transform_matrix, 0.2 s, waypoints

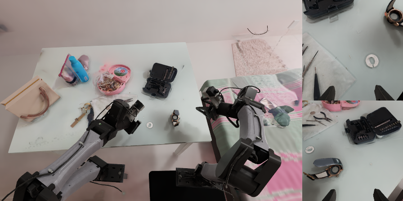R 313 -227 160, 45 68 -58, 83 -56 -2, 54. L 241 85 104, 47 -40 -79, -65 -76 0, 56. Camera -25 -6 827, 46 3 -89, 6 -100 0
right matrix: 0.338 0.828 0.448 0.313 0.470 -0.561 0.681 -0.227 0.815 -0.020 -0.578 0.160; gripper: 0.054
left matrix: 0.595 -0.655 0.466 0.241 -0.519 -0.756 -0.399 0.085 0.614 -0.004 -0.790 0.104; gripper: 0.056

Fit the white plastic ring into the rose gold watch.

right matrix: 0.434 0.747 0.504 0.309 0.477 -0.665 0.575 -0.247 0.764 -0.009 -0.645 0.187; gripper: 0.055
left matrix: 0.507 -0.729 0.460 0.243 -0.540 -0.685 -0.489 0.049 0.671 0.000 -0.741 0.084; gripper: 0.055
